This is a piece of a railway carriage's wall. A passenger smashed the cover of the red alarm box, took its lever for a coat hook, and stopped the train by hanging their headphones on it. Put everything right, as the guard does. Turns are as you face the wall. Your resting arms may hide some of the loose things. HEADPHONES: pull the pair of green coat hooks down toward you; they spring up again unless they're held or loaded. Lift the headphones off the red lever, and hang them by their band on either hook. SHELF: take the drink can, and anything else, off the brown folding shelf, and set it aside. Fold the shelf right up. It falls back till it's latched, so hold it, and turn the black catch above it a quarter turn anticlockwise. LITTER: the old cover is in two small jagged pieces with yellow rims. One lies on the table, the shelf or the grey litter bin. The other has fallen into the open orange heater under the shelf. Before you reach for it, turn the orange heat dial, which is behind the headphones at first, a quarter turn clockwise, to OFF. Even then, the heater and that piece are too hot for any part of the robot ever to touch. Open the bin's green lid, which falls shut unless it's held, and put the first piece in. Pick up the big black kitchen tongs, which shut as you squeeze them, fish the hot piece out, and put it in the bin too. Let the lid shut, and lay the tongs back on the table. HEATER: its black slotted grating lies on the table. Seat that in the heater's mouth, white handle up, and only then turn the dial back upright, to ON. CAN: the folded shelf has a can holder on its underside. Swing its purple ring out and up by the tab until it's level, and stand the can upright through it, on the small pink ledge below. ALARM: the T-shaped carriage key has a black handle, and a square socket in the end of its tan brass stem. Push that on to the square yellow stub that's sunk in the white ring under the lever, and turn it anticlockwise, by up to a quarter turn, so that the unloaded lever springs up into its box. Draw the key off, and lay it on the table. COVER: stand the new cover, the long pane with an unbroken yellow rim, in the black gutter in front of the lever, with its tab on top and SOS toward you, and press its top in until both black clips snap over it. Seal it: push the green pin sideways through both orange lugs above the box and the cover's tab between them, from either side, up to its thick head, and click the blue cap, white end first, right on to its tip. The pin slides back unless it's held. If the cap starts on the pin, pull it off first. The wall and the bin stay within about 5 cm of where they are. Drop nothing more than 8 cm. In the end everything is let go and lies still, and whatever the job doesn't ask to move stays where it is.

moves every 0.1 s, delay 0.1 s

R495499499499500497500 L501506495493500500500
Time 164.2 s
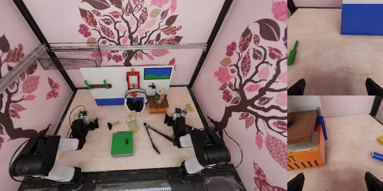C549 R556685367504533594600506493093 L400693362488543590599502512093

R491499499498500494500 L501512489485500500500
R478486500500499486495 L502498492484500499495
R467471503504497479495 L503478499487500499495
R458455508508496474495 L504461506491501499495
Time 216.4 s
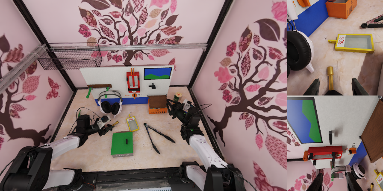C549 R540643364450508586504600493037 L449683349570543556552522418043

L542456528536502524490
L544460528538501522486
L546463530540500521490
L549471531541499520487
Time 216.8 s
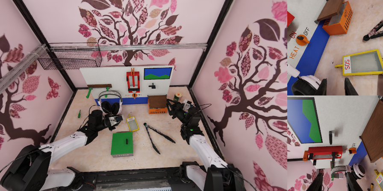C549 R540643364450508586504600493037 L467671354569540561533557425023

L551471532542498518491
L551474531543498516490
L552475531544498514494
L551484528542498514491
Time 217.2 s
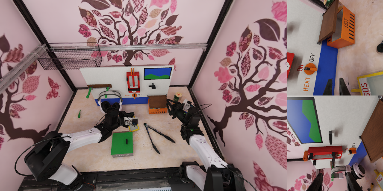C549 R540643364450508586504600493037 L487671359567533567512584447007

L551491526540499514495
L538496521532498513500
L526499517524498512500
L510490513517497506500
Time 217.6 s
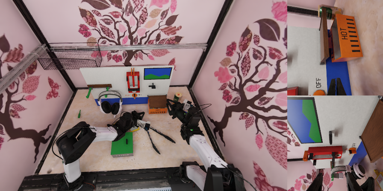C549 R540643364450508586504600493037 L504678364567526570491596472000

L503483510512496502500
L499481509509496498500
L499482508507495497500
L499483507506496496500
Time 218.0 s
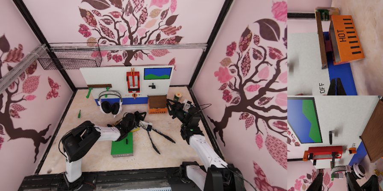C549 R540643364450508586504600493037 L507679365566526571484597480000

L499483507505496496500
L499486506504497497500
L500490503503498497500
L500494501
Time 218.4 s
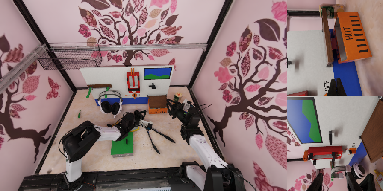C549 R540643364450508586504600493036 L506676367564521574487598483000

L500498500
hold
hold
L500502499
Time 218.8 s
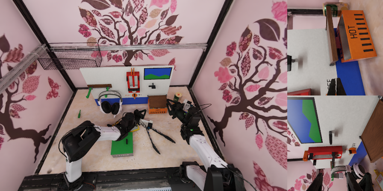C549 R540643364450508586504600493036 L506674367564519575488598485000

L500502499
L500502499
L500502499
L500502499
L499502499
L500502499
L500502499
L500502499
L499502499
L499502500
hold
L499502499
L504505504
L507508508
L515514516
L522517523499500501500
L523513525
L521510524
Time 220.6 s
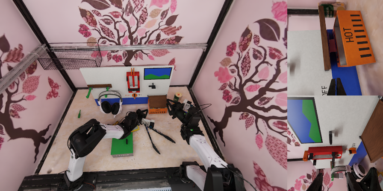C549 R540643364450508586504600493036 L511679372564520574488598484000

L517504521
L514501519501500500500
L508501513
L503502509
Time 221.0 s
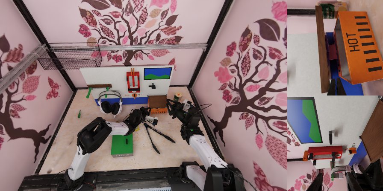C549 R540643364450508586504600493036 L516680377564519575488598485000

L500497507
L499489509
L499476515502500499500
L499464520504500497500
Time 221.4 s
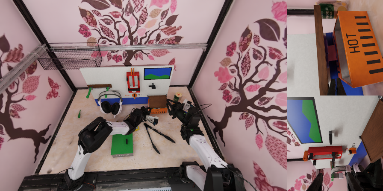C549 R540643364450508586504600493036 L517680378564520575488598484000

R496494506503503501500 L498455527507500495500
R492487512505506501500 L498448532510500493500
R481478526508512503500 L497449535511499492500
R474470539509517505500 L496456536511499492500
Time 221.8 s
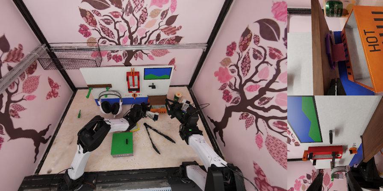C549 R537643365451508587504600493036 L518673384565516574491599487000

R472465548511520506500 L496469533510499493500
R477465550511521506500 L496477532510499494500
R489478548509518505500 L495480529510499494500
R496491544507514504500 L494480528510499494500
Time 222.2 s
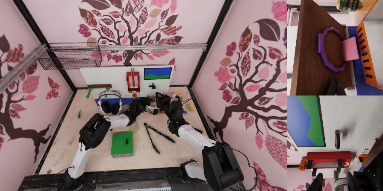C549 R523639377460504592502600497036 L518668392566510574495600491000

R501502536504510503500 L493481530510498494500
R500507530501506502500 L492483533510498495500
R500499518502504502500 L492482528509497495500
R501490511504502503500 L490481522508497496500
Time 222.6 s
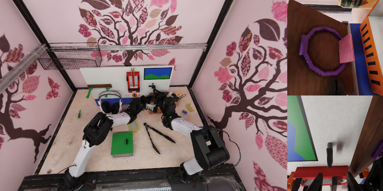C549 R521645388468505595502600495036 L519669398568506573498600494000

R502486505505502503500 L489479516507496497500
R501486505504502503500 L488480515507496497500
R501488505504502502500 L489480514507496497500
R501488505504501502500 L489480514507496497500
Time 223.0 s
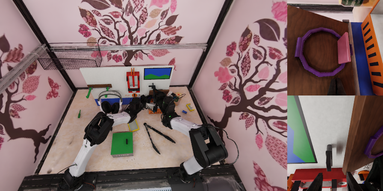C549 R521644389469504595502600496036 L519669399568505573498600495000

R500491504503501502500 L489481513506496497500
R500496502 L491483511505496497500
L493488508504497498500
L495492505502497498500
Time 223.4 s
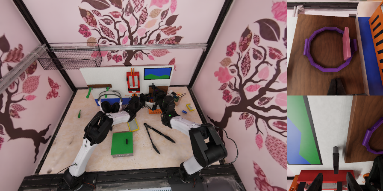C549 R521641390470501595500600499036 L517667401567501574500600499000

L495492505502497498500
L495492505502497498500
R498501504 L495492505502497498500
R497500509 L495492505502497498500
R495500516 L495492505502497498500
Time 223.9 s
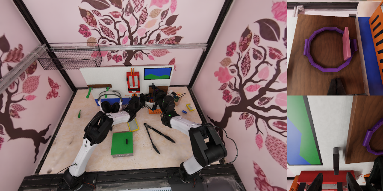C549 R521641391470501595500600499036 L517667401567501574499600499000

R494500519 L495492505502497498500
R495501518 L495492505502497498500
R496502515 L495492505502497498500
R498502509 L495492505502497498500
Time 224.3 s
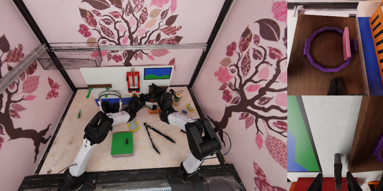C549 R519641397470500595499600500036 L517667401567501574499600499000

R500503504 L495492505502497498500
R501504501498500499495 L495492505502497498500
R501505500498500499495 L495492505502497498500
R501504500498500499490 L495492505502497498500
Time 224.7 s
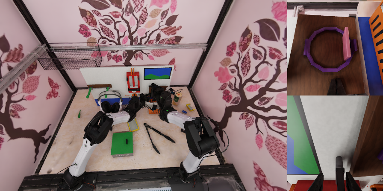C549 R518640398470499595499600501033 L517667401567501574499600499000

R501504500498500499490 L495492505502497498500
R501504500498500499490 L495492505502497498500
R501503500498499499490 L495492505502497498500
R500502500499499499490 L495492505502497498500
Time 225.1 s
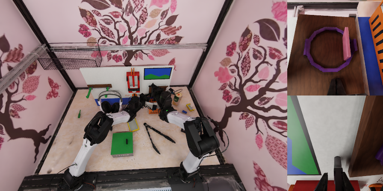C549 R518641398470500595500600500019 L517667401567501574499600499000

R499500499500499500491 L495492505502497498500
R499498499501499500493 L495492505502497498500
R499498499501499500494 L495492505502497498500
R499498499501499500495 L495492505502497498500
